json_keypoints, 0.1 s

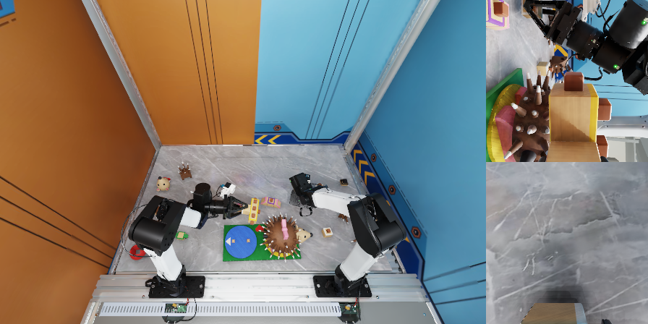R 355 -211 32, 46 -12 -88, -27 -96 -1, 43. L 262 52 133, 1 -99 -11, 0 -11 99, 31. Camera -124 56 884, 65 0 -76, 0 -100 -1
{"right": {"points": [299.6, -195.7, 137.9, 363.4, -180.5, 32.7, 346.3, -240.7, 32.2]}, "left": {"points": [260.2, 171.4, 146.5, 261.6, 49.3, 158.6, 261.7, 55.0, 107.6]}}

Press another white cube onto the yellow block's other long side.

{"right": {"points": [295.1, -199.4, 133.4, 354.6, -207.6, 29.1, 348.8, -226.7, 29.2]}, "left": {"points": [260.3, 171.4, 146.6, 261.7, 51.0, 143.2, 261.8, 53.3, 123.3]}}
